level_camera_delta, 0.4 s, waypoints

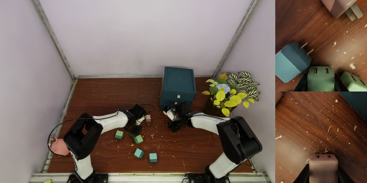R 212 872 436, -25 91 32, 79 -1 62, 40. L -22 866 393, 14 98 17, 78 0 -63, 40. Camera 893, 0 78 63, 100 0 0

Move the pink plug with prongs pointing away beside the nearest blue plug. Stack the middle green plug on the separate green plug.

R500450474500500500486 L499494498500499501486
